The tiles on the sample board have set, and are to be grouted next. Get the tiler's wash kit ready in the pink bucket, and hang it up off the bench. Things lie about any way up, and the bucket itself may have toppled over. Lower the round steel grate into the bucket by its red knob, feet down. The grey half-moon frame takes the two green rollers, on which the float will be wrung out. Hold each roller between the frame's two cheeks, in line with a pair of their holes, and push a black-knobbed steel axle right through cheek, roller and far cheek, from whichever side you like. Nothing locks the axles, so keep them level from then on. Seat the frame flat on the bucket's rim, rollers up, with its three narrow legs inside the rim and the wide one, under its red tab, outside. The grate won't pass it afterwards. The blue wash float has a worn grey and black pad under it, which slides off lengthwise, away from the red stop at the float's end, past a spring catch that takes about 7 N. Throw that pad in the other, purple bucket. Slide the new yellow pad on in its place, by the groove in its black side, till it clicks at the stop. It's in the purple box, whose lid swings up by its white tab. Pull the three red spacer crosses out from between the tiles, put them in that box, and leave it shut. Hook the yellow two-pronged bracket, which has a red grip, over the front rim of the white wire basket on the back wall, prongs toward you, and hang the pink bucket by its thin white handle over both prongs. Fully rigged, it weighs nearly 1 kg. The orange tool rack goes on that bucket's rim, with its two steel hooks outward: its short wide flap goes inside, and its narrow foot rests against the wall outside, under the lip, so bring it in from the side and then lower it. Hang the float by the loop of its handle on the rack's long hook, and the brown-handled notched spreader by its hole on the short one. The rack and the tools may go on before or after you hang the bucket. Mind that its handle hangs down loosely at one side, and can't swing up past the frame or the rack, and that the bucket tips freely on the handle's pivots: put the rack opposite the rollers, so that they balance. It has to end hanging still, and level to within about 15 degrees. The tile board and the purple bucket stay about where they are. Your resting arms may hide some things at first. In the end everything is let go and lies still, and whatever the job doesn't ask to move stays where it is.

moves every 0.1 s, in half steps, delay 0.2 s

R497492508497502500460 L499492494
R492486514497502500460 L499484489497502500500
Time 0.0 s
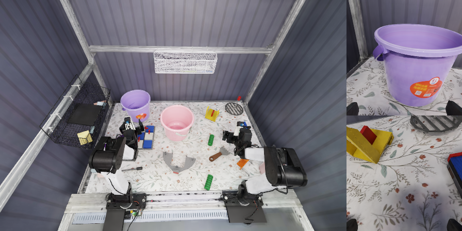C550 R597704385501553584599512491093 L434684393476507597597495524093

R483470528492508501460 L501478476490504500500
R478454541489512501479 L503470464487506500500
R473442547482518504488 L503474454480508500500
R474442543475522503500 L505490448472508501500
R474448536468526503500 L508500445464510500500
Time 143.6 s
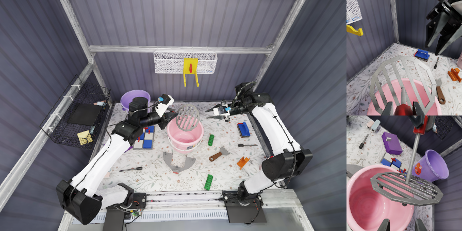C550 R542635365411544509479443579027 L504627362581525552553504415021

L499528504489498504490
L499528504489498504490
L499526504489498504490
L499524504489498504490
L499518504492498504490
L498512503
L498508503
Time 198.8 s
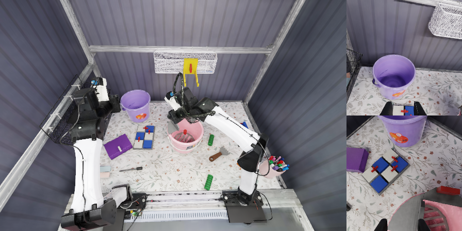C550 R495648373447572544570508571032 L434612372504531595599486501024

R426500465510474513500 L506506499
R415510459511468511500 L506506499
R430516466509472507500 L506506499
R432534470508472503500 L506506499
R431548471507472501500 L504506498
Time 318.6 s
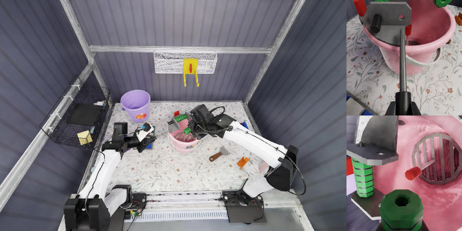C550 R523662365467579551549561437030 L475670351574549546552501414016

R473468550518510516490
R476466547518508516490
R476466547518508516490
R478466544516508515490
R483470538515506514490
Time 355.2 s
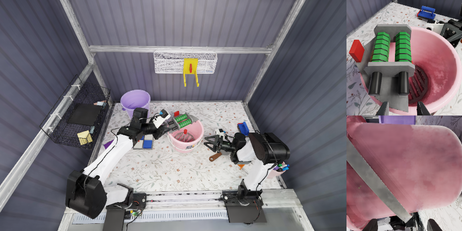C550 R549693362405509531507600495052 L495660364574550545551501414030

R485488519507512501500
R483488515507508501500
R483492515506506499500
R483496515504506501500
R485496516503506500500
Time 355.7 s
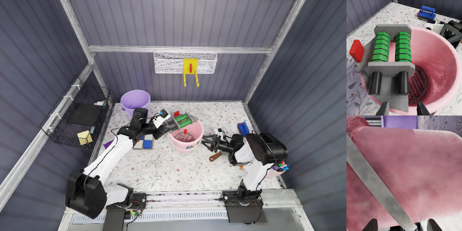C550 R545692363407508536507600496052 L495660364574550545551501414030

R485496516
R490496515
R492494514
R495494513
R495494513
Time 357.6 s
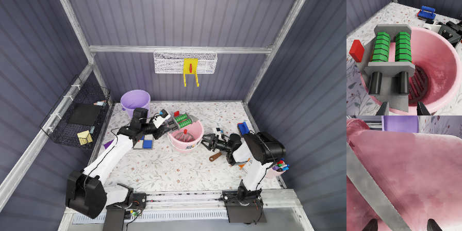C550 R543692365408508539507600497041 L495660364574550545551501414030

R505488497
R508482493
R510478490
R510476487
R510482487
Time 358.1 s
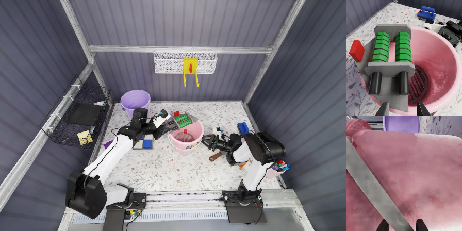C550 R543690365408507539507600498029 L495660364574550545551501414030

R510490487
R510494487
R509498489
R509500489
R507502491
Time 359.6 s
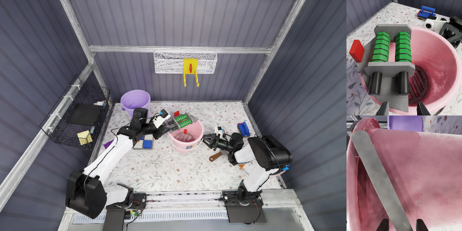C550 R544687364408507539507600498029 L495660364574550545551501414030

hold
hold
hold
R502498497498500499493
R502496497500500500493
R504490495
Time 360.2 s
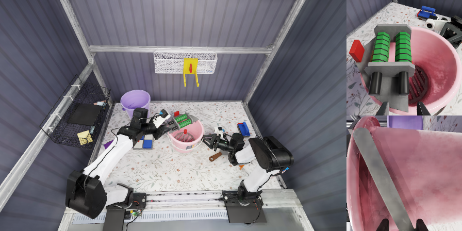C550 R544687364408507539507600497026 L495660364574550545551501414030

R505488494
R507484495
R507484495
R504490495
R502494497
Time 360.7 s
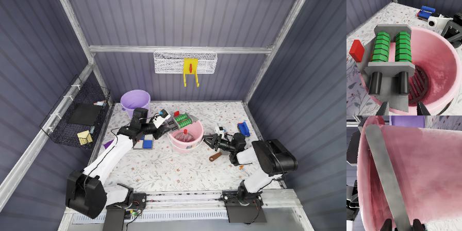C550 R545684363408506539506600499023 L495660364574550545551501414030

hold
hold
hold
hold
hold
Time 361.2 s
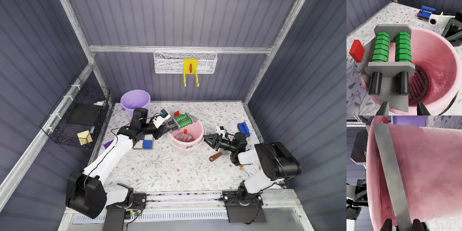C550 R545683362408507539506600498023 L495660364574550545551501414031

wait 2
R500498500 L498498499
R500494500 L494496498
R498490499 L486490492
R497484498 L478486486
R497480498 L470480479
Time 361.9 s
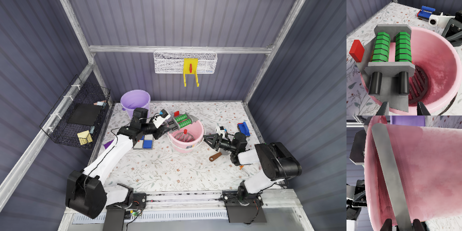C550 R546683362408507539507600497023 L495660364574550545551501414031

R496478499 L470478474
R494478501 L472482471496506499500
R495478503 L476488469494506501500
R497474508 L484494472493508499500
R497472510 L490498474493508499500
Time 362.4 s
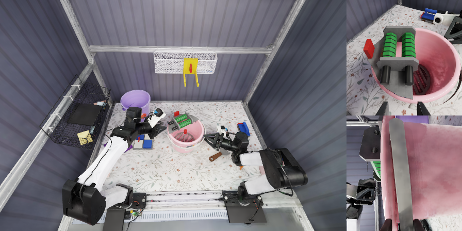C550 R546679361408507539506600497023 L488655362573549548554503416031

R496470512 L496502479494506498500
R494470511 L499502482496506499500
R493468512501500498500 L501502486496506499500
R493466515 L501506488496506499500
R489468517501500496500 L501506488496504499500
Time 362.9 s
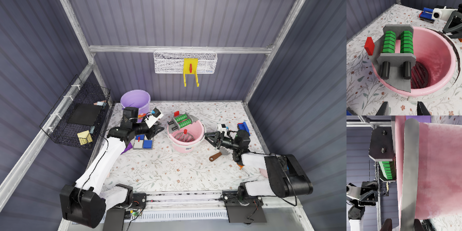C550 R546674361408507539507600497023 L487654360573549547553503415031

R486472517 L500504490496504499500
R486476515499502494500 L500504490496504499500
R483480512499504494500 L500504490496504499500
R484482510498506493500 L502504491
R483480512499506494500 L502504491
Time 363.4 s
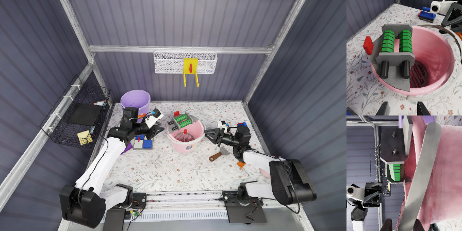C550 R545670362408509538508600496023 L487654360573549547552503415031

R487482513499506494500 L501502493
R489482511499506494500 L501502493
R491486511501506496500 L502502494
R493486509 L502500494
R494488511 L502500494
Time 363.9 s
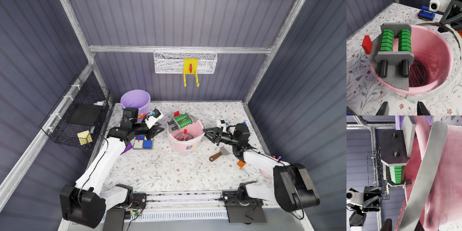C550 R543668363409513540511599493023 L487654360574550546552502415031

R493486509 L502502494
R493484509506502499500 L502500494
R494484508506500499500 L502502494
R494482508507500501500 L502502494
R494482508507500501500 L502500494
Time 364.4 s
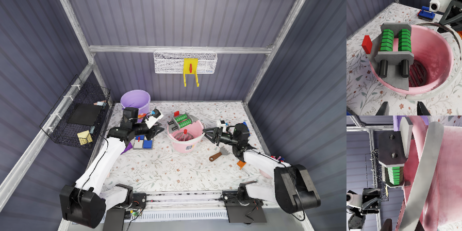C550 R543669363410514541512599492023 L487654360574550546552502415031

R494482508507500501500 L502500494
R494482508507500501500 L502500494
R494482508507500501500 L502500494
R494482508507500501500 L502500494
R494482508507500501500 L501500496
R495488506
R496494505
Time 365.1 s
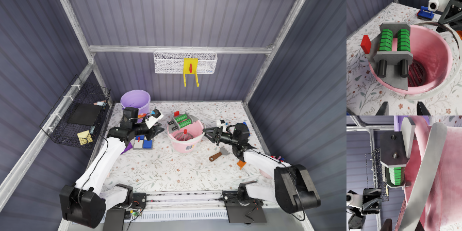C550 R542668363410514541512599493023 L487654359574550545551502414031

R498498503
R499498504
R499498504
R499498504
R499498504
R499498504
R499498504
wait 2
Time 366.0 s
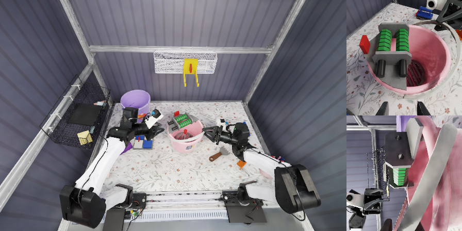C550 R542667364410513541512599495023 L487654359574550545551501414031

hold
hold
hold
R496496499497504498506
R492492501495506496506
R482480501491514493500
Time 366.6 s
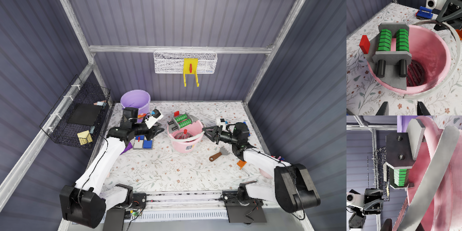C550 R542667364410513541512599495024 L487654359574550545551501414031

R478470503486522489500
R473460505480530487500
R474462510472538483500
R476478517465544483500
R480492522461548482500
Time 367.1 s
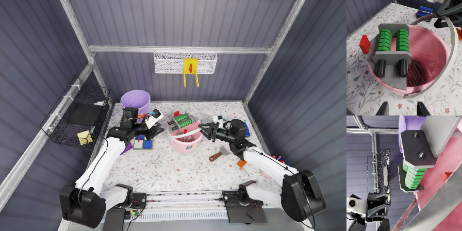C550 R535658364413517547516599494028 L487654359574550545551501414031

R482504529459550481495
R482510536459550481495
R479518540460548479495
R482522536463548479495
R483524538468542480495
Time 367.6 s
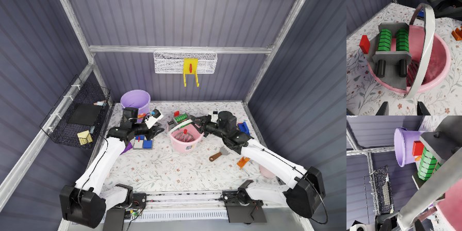C550 R524648368426531560521595476023 L487654359574550545551501414031

R486526537470540479495
R491530544472532481495
R493534545472526481495
R499538547472520483495
R500542548474516485495
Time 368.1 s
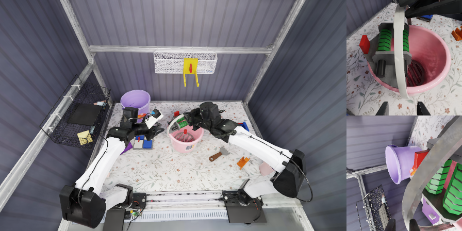C550 R515647376442546567524589460015 L487654359574550545551501414031

R501546547475512486495
R500550546475510486495
R504552544477510487495
R504552537479508488500
R507550526479506491500
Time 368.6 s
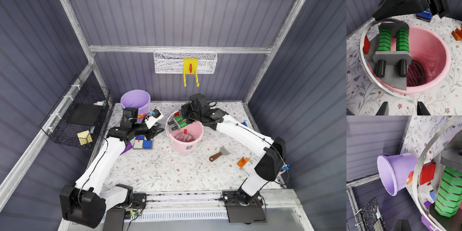C550 R509650386449556565528583451001 L487654359574550545551501414031

R510544520482506494500
R510540516484506495509
R510536513484504495500
R510534513485504496500
R513532510485504496500
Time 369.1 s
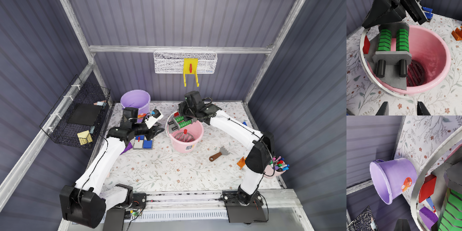C550 R507655392452561563530579446000 L487654359574550545551501414031

R514534508487506495500
R511534509487506495500
R512532507487504495500
R515530504488504496500
R517526501488506496500
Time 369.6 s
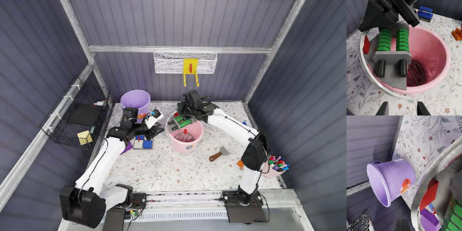C550 R506657394453563561531577444000 L487654359574550545551501414031

R518522499490506497500
R518522499490506497500
R517522501490506497500
R517522501490506497500
R517522501490506497500
R517522501490506497500
R517522501490506497500
R514520501491504498500
R510516500494502498500
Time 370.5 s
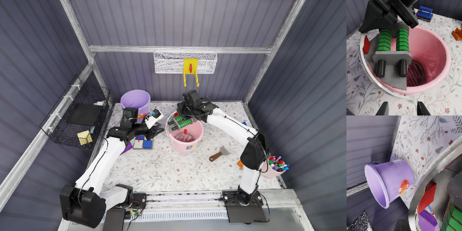C550 R506658394454565561531576443000 L487654359574550545551501414031

R504510498
R501506496
R500506497
R500506497
R500506497
R500506497
R500506497
R500506497
R500506497
R500506497
R500506497
R501506498497500500522
R501506498497500500522
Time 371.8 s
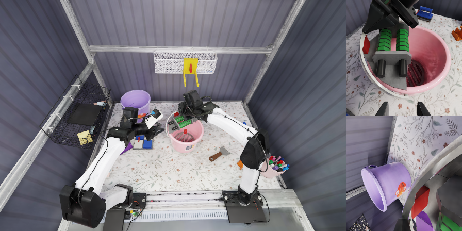C550 R508660395455567560531574441000 L487654359574550545551501414031

R501504498498500499512
R501504498
R503504500
R503504500
R502504501
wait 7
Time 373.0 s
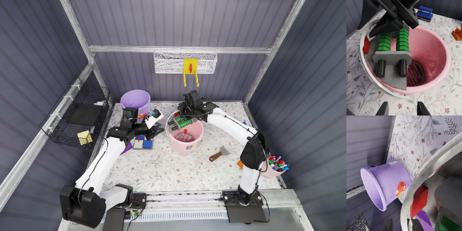C550 R508660394455567559531574440022 L487654359574550545551501414031

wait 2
R507486495502500501500
R510470490503500502500
R515460481
R517446472
R520428465505500504500
R524412460506500505500
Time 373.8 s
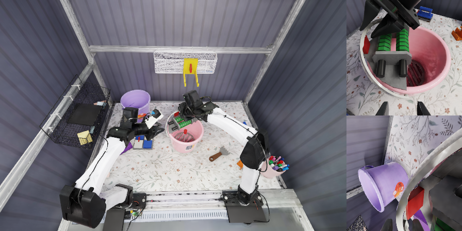C550 R509661394456569558532572439022 L487654359574550545551501414031

R529408459508498503500
R535412462507498501500
R548438461506494489525
R559462460504488478525
R573490458503482467512
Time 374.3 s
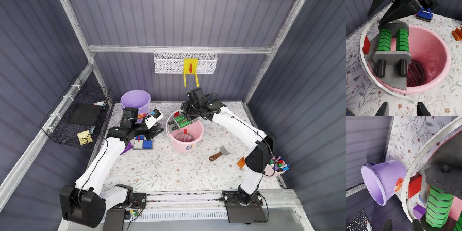C550 R513652388456570557533571439034 L487654359574550545551501414031

R582506457501478460500
R564504464502480468500
R566514461499478466500
R569520457498474463500
R560514463498478470500
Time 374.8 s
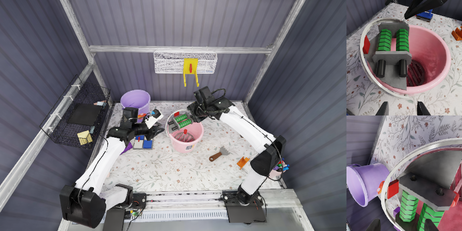C550 R525654383465578552552562441046 L487654359574550545551501414031

R565514459498476470500
R570516456497472468500
R560512458498476473500
R563512455495474471500
R567514453493470469500
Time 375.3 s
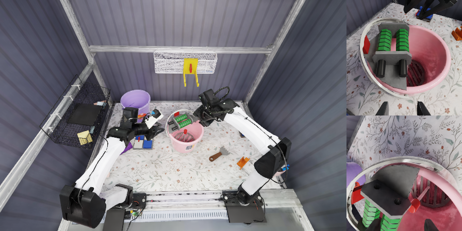C550 R537661378475587543570547446046 L487654359574550545551501414031

R558512459494474475500
R566514455491472473500
R569516450488468473500
R559512454490472477500
R562516450487470477500
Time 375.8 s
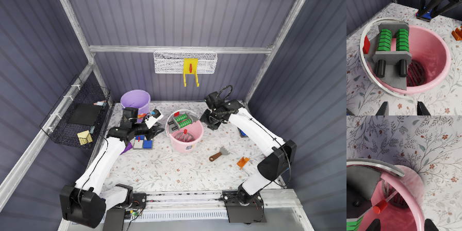C550 R546665373482592536582534454046 L487654359574550545551501414031

R563518445484464478500
R555514452486470482500
R559514447484468482500
R560516443484462482500
R551512448485468486500
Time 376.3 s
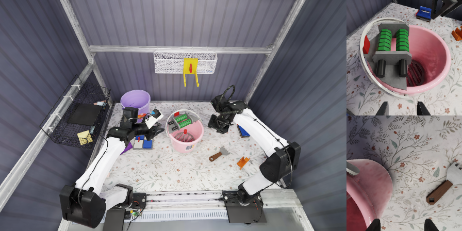C550 R559671367492597524592517465046 L487654359574550545551501414031

R556514445483464486500
R558516442479460488500
R548512449482468491500
R550512445479464491500
R553514442478458493500
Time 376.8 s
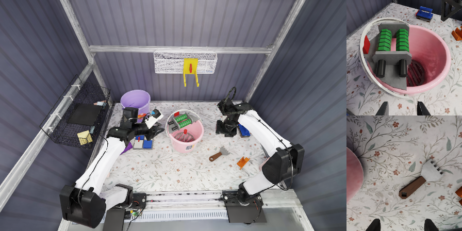C550 R570675361498599512598504480046 L487654359574550545551501414031

R566522435472454493500
R571524432469450494500
R566520435470444497500
R562518437470442499500
R561516441470440499500
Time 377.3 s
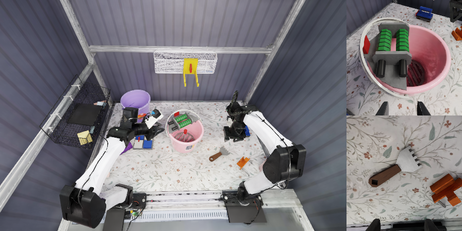C550 R583681354502600497600498500046 L487654359574550545551501414031

R562518444471440498500
R559518450471440498500
R557518456472440496500
R552514460474440495500
R548510464474442495500
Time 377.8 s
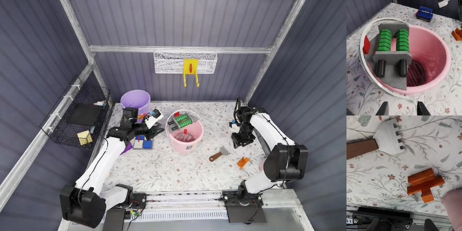C550 R596685348507599485595498531046 L487654359574550545551501414031

R543508468475448493500
R539508470476452491500
R532514469479460494500
R525516471484468495500
R517514475487480497500
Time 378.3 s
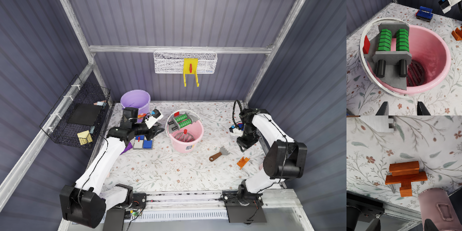C550 R605687346517596478582498557046 L487654359574550545551501414031

R512514479491486498500
R506514479493492499500
R506514477493494499500
R504512478494494501500
R503512480494496501500
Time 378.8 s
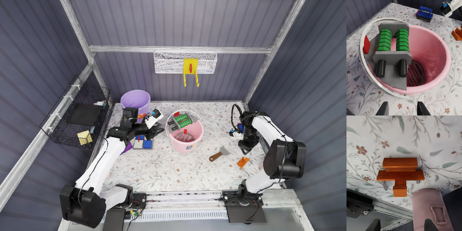C550 R608691344521595476576499565046 L487654359574550545551501414031

R503512480494496501500
R500506480494498501500
R499502482494498501500
R499498482
R499496482494498501500
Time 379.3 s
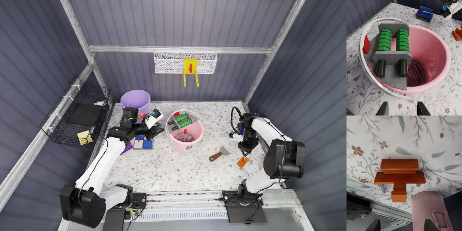C550 R609694343522595476575499566046 L487654359574550545551501414031

R498496480494498501500
R498496480494498501500
R499496479494498501500
R499496479493498502500
R497496478492498501500
R497496478492498501500
R496496479493498502500
R496496479493498502500
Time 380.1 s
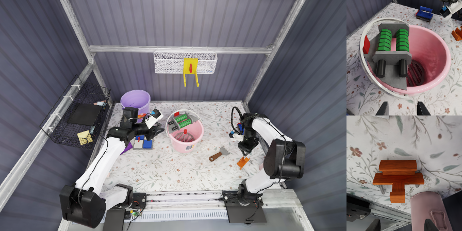C550 R609694344522595477575499566046 L487654359574550545551501414031

R496496479492498501500
R496496479493498502500
R496496479493498502500
R496496479492498501500
R496496479492498501500
R496496479492498501500
R496496479493498502500
R496496479493498502500
R496496479493498502500
R496496479492498501500
R496496479494498501500
R496496482494498501500
R497496485
R497494488
R497494488
R497494488
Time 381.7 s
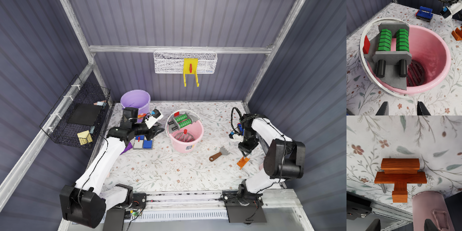C550 R609694342521594475575500566046 L487654359574550545551501414031

R499494489
R499494492
R498496496
hold
hold
hold
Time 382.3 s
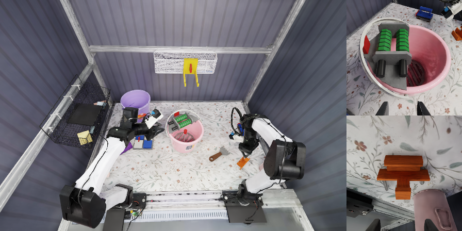C550 R609694341521594474575501566046 L487654359574550545551501414031

R502504497
R504512495
R508526493503500500500
R511538496507500501500
R514544498509502502500
R515540507510502500500
R513532513510502500500
R509528515510500500500
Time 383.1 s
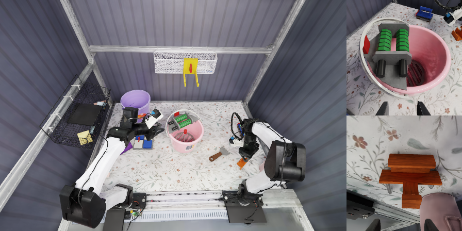C550 R610700337521594472575504566046 L487654359574550545551501414031

R507526513510500500500
R507524511508500499500
R507516513507500501500
R509516512507502501500
R507516511506502499500
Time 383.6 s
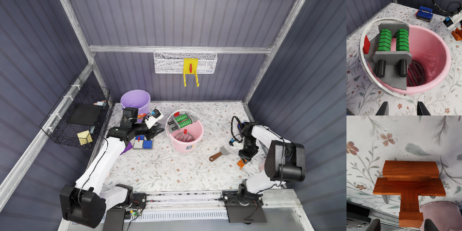C550 R611705336520594474575502566046 L487654359574550545551501414031

R507518508
R505514509
R505514509
R505512509
R505510507
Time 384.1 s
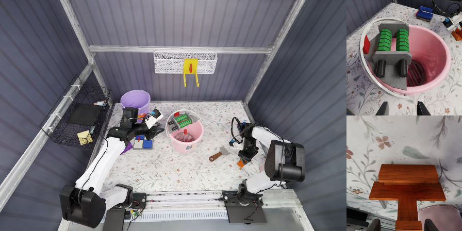C550 R611706336520595475575501566046 L487654359574550545551501414031

R505508507
R505508507
R505508507
R505506507
R503506505
R503506505
R503506505
R503506505
R503506505
R503506505
R502506504
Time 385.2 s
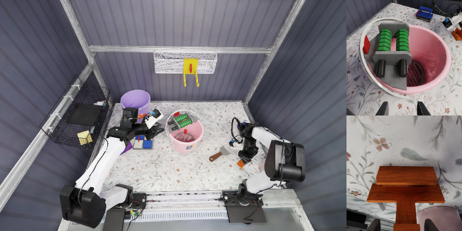C550 R612707337520595476575501566046 L487654359574550545551501414031

R502506501
hold
hold
hold
R500502500500500500460 L503498500506502499540
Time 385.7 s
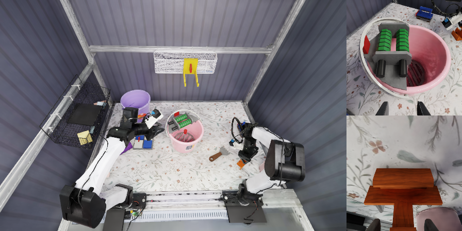C550 R612708337520595476575500566046 L487654359574550545551501414031

R500502500500500500460 L504494501512504497540
R500490500500500500476 L510492497524510499524
R500478503502500501480 L513492490532516497500
R500458503502498501479 L518488484542522498500
R499438504503498500479 L519484482551524497500
